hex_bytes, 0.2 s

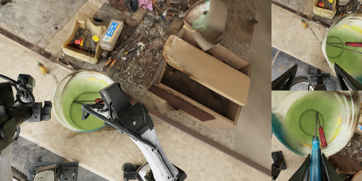R 31 616 132, -20 94 29, 7 -28 96, 27. L -236 601 134, 2 88 48, 100 -2 -2, 92. Camera 908, 21 92 33, 98 -22 0

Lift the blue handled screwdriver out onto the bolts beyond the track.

7927F56906EA81B777FFF800800800800800800000
